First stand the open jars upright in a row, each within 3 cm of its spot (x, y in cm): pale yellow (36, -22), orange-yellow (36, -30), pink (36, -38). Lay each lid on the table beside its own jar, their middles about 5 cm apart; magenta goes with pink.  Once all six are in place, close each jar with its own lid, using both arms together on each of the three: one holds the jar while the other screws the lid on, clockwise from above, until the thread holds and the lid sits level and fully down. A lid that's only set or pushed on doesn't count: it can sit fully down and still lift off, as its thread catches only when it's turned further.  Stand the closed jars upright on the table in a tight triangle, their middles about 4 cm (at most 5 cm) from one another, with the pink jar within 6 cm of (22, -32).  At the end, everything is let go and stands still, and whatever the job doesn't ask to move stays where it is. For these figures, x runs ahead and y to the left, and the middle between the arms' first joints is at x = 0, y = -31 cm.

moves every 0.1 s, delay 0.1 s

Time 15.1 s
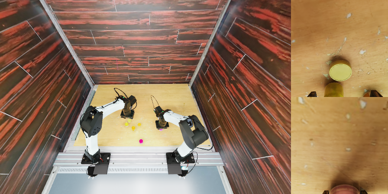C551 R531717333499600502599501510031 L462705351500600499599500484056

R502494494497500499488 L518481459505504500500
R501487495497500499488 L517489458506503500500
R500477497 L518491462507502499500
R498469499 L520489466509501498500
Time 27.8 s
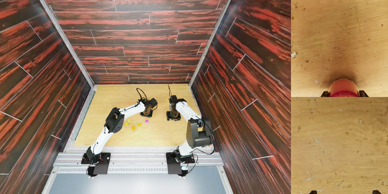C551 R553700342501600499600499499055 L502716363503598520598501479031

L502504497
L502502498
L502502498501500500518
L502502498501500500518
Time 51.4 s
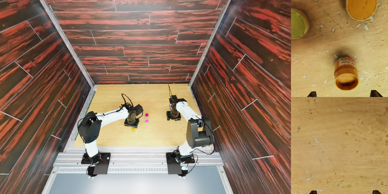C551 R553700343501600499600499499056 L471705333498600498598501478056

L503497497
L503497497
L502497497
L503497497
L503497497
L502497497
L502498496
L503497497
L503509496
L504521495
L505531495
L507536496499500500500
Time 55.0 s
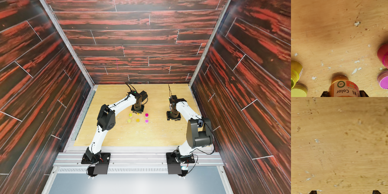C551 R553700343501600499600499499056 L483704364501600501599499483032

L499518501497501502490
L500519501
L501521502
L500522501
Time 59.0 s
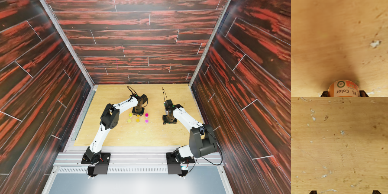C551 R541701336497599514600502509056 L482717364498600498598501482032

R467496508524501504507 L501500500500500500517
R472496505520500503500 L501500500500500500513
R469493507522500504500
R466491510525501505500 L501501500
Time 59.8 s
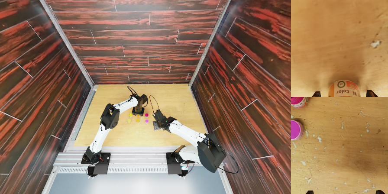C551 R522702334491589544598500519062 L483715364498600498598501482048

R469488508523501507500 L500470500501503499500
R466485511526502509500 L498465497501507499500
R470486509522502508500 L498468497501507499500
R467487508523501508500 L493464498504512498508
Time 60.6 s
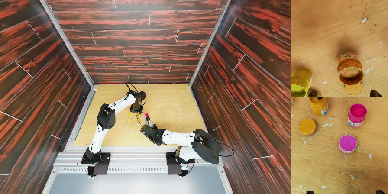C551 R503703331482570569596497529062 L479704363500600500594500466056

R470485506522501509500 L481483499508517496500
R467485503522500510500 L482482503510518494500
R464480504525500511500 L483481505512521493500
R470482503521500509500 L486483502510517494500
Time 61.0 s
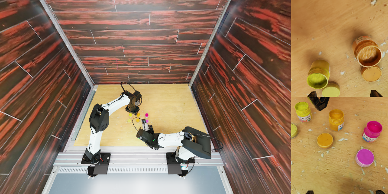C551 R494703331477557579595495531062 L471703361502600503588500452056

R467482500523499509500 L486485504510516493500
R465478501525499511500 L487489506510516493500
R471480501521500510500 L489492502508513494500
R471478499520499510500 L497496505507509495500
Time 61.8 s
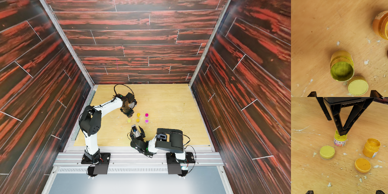C551 R476704329467527590592486538062 L461705361506599509576501435056

R483476499512501511500 L506495504503501496500
R486479499510501510500 L505494503503501496500
R487481498509500508500 L504494502502501497500
R489483497508500508500 L504494501502500497500
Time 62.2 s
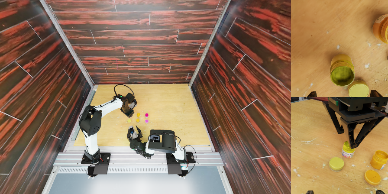C551 R471702329465517592591486538062 L462706362507599510576501435056

R490485497508500507500 L504494501502500497500
R490487496507500507500 L504494501502500497500
R493487497506501506500 L504494501502500497500
R496487498504501506500 L503494501502500497500
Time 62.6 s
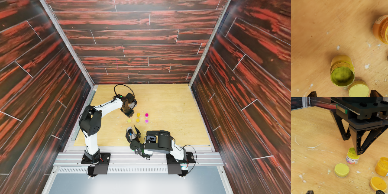C551 R468701329463511592591484538062 L462706362507599510576501435056

R498488498503501506500 L503494500502500497500
R499490498502501506500 L503494500
R500491498502501505500 L503493501
R500492498501501505500 L503492501502500498500
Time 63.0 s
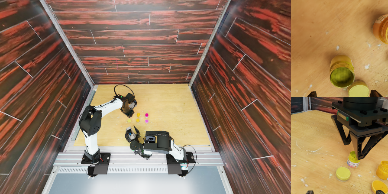C551 R467700329463509592591485538062 L462707362508599510576501435056

R500493498501501505500 L503492501
R500493498501501505500 L503492501
R500493498501501504500 L503492501
R500493498501501505500 L503492501
R500493498501501505500 L503492501
R500493498501501505500 L503492501
R500493498501501505500 L503493501
R500493498501501505500 L502496501
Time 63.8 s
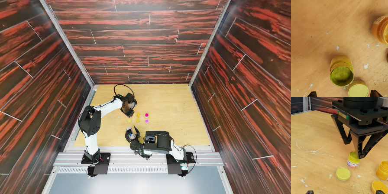C551 R467700329463509593591485538062 L462705362508599511576501435056

R500494498501501504500 L502498501
R500496499 L502499500
L502499500
L502499500
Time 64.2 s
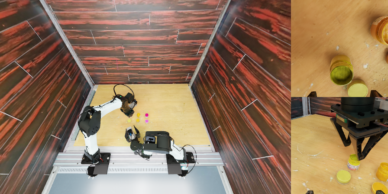C551 R467698328464507593592489537062 L462705362509599511576501435056

L502499501
L501499501
L501499501
hold
L502499500
L501499501
L502507502
L502515503
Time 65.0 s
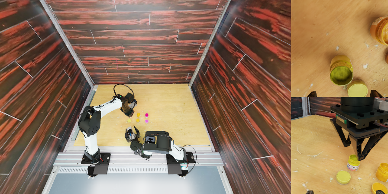C551 R467698328464506593592488537062 L462705362509599512576501435056

L503520503
L501519502
L501520502498500500500
L501522501497500501500
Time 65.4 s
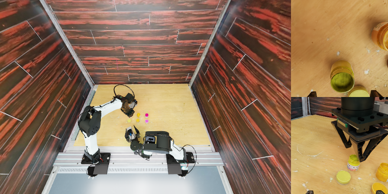C551 R467698328464506593592488537062 L463706363511598514576501435056

L501526499496500501500
L499526499496500502500
L499525498496500502500
L499524499497500502500
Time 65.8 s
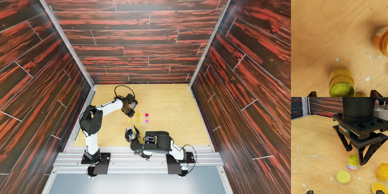C551 R467698328464506593592488537062 L464710364511598513576500435056

L499523499497500502500
L499520498497500502490
L498517498498500502490
L498515498498500502495
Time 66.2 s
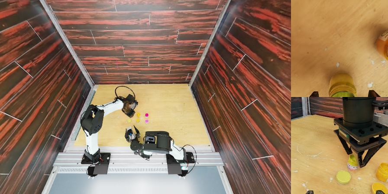C551 R467698328464506593592488537062 L464712364511598514576500435049

L498515497497500502500
L498513498497500502500
L498513497497500502500
L498513498497500502500
L498513497497500502500
L498513497497500502500
L498513497497500502500
L498513497497500502500
L498513498497500502500
L498512498498500502500
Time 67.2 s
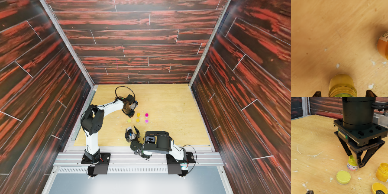C551 R467698328464506593592488537062 L464713364511598513576500435046

L498508498
L499505499
L499504499
L499504499
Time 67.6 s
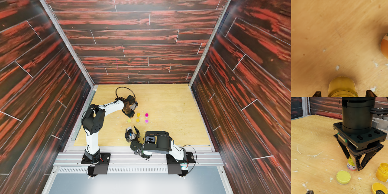C551 R467698328464506593592488537062 L464714364511599512576500435046

L498504499
L498504499
L498504499
L498504498
L498504498
L499504499
L499503499
L499503499
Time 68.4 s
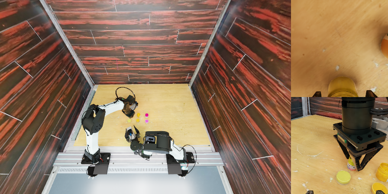C551 R467698328464506593592488537062 L464715364511599512576500435046

L499503500
L498503500
L498503500
L499503500
L499503499
L499503499
L499503500
L499503500
L499503499499500501486
L499502500499500501486
L499502500499500501489
L499503499499500501495
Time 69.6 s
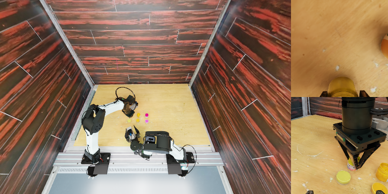C551 R467698328464506593592488537062 L464715364511599512576500435031

L499503499499500501487
L499502499499500501488
L497491498499500501489
L496479496499500501489
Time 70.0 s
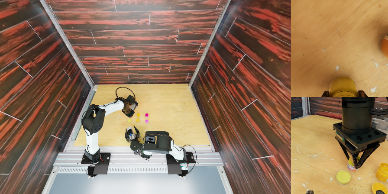C551 R467698328464506593592488537062 L464715364511599512576500435030

L496468494497504498489
L496457494497507495490
L497453489495512490490
L497455483494516487490
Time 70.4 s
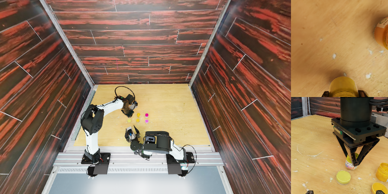C551 R467698328464506593592488537062 L463710362512599507574496432030

L498467473491519486490
L499477465489521485490
L501485461489522484490
L500489458488522484490
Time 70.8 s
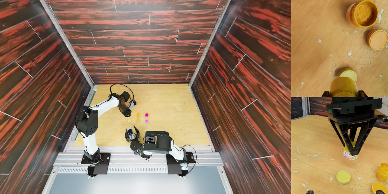C551 R467698328464506593592488537062 L461702355526597495559480422030

L501490468492517487490
L503488472493515487490
L504486474494514488490
L504486474494513488490
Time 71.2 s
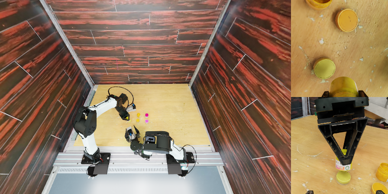C551 R467698328464506593592488537062 L461702348533593483546469417030

L502487479495510491490
L502486481496507493490
L502486483497505494490
L503486483498504495490
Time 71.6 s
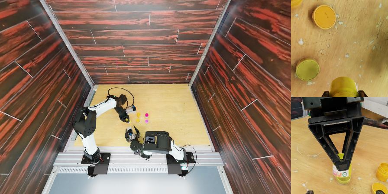C551 R467698328464506593592488537062 L462701343537590476535462414030

L503486483498503495490
L504486484498503496490
L504486484497502496490
L504487485498502496490
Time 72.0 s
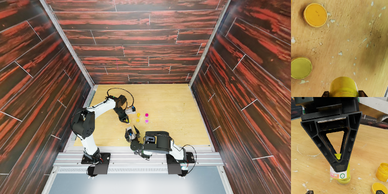C551 R467698328464506593592488537062 L461700341538589475534461414030

L503489486498502497490
L503490488498502497490
L503490491498502497490
L503490491498502497490
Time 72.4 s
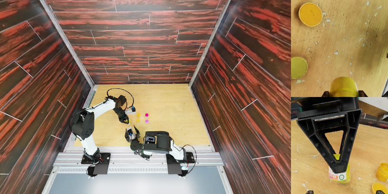C551 R467698328464506593592488537062 L462699340539589474533461414030

L503491491498502498490
L503491491499502498490
L503491492499502498490
L503491492499502498490
L503491492499502498490
L502491492499502498490
L502491493499501498490
L502491493499501498490
L502491492499501498490
L502491492499502498490
L502491493499501498490
L502491492499501498490
L502491493499501498490
L502491493499502498490
L502491492499501498490
L502491492499502498490
L502491493499501498490
L502491493499501498490
L502491493499502498490
L502491493499501498490
L502491492499501498490
L502491493499502498490
L502491493499501498490
L502491492499501498490
L502491493499501498490
L502491493499501498490
L502491493499501498490
L502491493499501498490
L502491493499502498490
L502492493499501498490
L502494494
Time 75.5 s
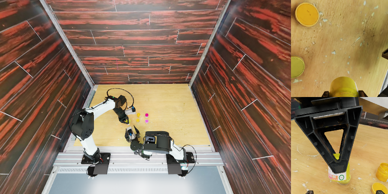C551 R467698328464506593592488537062 L462698339539588474533460414030

L502495496
L502496496
L505496489
L508495482498501498490
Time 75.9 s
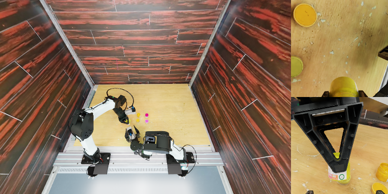C551 R467698328464506593592488537062 L462698338539588474532460414030

L512492473
L515490471
L514489474
L512488478
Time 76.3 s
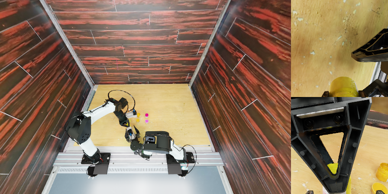C551 R467698328464506593592488537062 L465695328539588471530459414030

R500500500500500500484 L508492488499498498490
R500500500500500500484 L505496495
R500500500500500500478 L503499499
R499500500500500500487 L502500500
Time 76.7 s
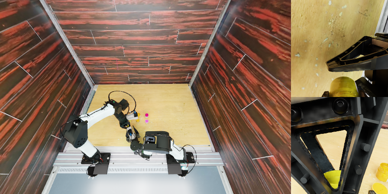C551 R467698328464506593592488537044 L467693325540587472530459414030

R500500500500500500487 L502500500
R501500500500500500493
R501500500500500500487
R501501500500501500488
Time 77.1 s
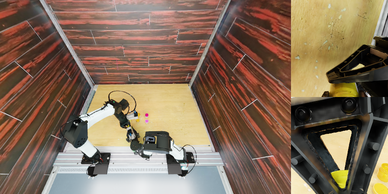C551 R466698328463506593592489538030 L468693326541587472529458414030

R501501500500501500489 L499501499499499501519
L499501499499499500519
L499501499499499500514
hold
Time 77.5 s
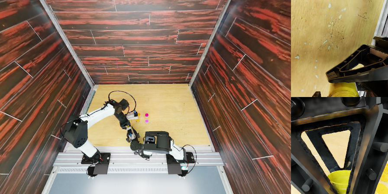C551 R466698328463506593592488538030 L467693326541587472530458415047

L497490505
L494481511
L493476515500496501500
L493477519501492502500
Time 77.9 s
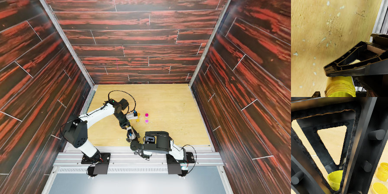C551 R467698328464506593592488537030 L467689327541587472532458415048

L493486516499485506500
L493492516497480509500
L493496519497476510508
L494498523499474510508
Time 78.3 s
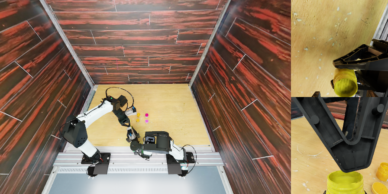C551 R467698328464506593592488537030 L466686330541588475543457421050

L494501525499472510500
L495502527500472510500
L496502529501471510500
L497503531501471510500
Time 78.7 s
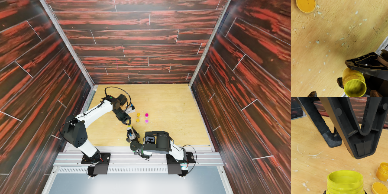C551 R467698328464506593592488537030 L464687334536591482568461438056

L497504531501471511500
L497505531500471511500
L497506530500471511500
L496506529501471511500
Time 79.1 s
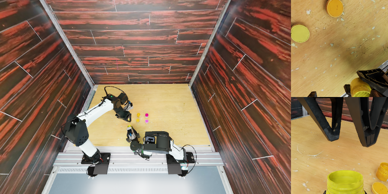C551 R467698328464506593592488537030 L463687339531594488584466457056

L496507529501472511500
L496508528501472511500
L497510527501472511500
L497512524501472511500
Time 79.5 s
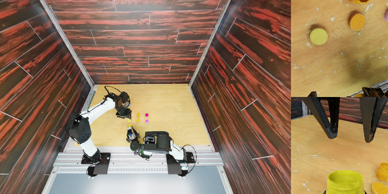C551 R467698328464506593592488537030 L462689344524597493595475481056

L498514520501472511500
L499516518501472511500
L499516517501472511500
L499517517502472512500
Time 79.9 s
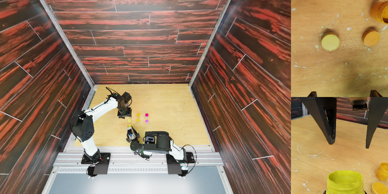C551 R467698328464506593592488537030 L462694347515599495598485511056

L499517516502471512500
L498517515502472512500
L498517514502473511500
L497517514502475510500
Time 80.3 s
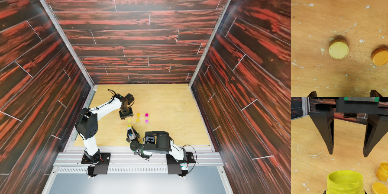C551 R467698328464506593592488537030 L462699348507600495594495533056

L498512513503482508500
L499512512504489506500
L499511511504495504500
L499512510504497503500
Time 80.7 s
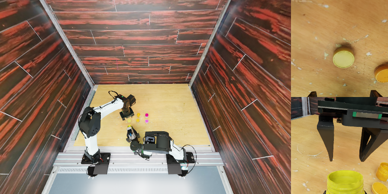C551 R467698328464506593592488537030 L461702350503600496588500548056

L498515508503499504500
L496517506502499504500
L496518505501499505500
L496517505501500504500
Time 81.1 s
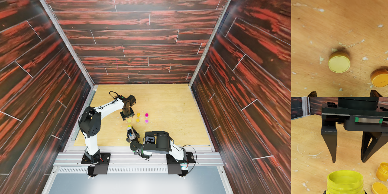C551 R467698328464506593592488537030 L462704351503600497587498549056

L496514505501500504500
L496511504501500504500
L496509504501500504500
L496509504501500504500
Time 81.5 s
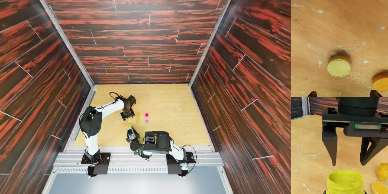C551 R467698328464506593592488537030 L462706351503600497587498550056

L495509504501500505500
L495509503501500505500
L495509503501500505500
L495508503501500504500
L495508503501500504500
L495509503501500504500
L496508503501500504500
L496508503501500504500
L496507503501500504500
L496507503501500504500
L496507503501500504500
L496507503501500504500
L496507503501500504500
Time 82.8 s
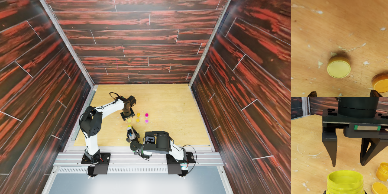C551 R467698328464506593592488537030 L462706351503600498587498550056

L496507503501500504500
L497505502501500503500
L498503501
hold
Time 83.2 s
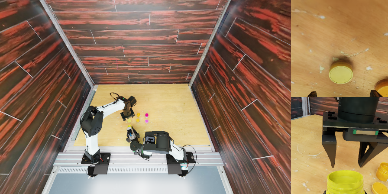C551 R467698328464506593592488537030 L461708352500600498587501549056

hold
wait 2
L500508500
L500514500
L500515500
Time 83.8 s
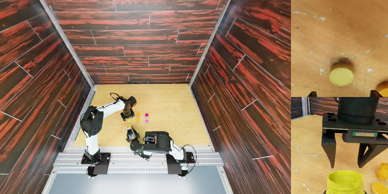C551 R467698328464506593592488537030 L461709352500600499587501549056

L500515500
L501512502
L502511502
L502511502
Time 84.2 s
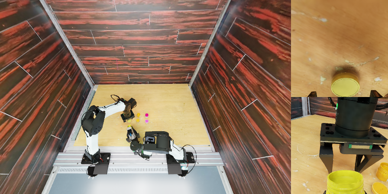C551 R467698328464506593592488537030 L461714351499600498587502549056

L502509502
L501509502
L501509501
L500507501
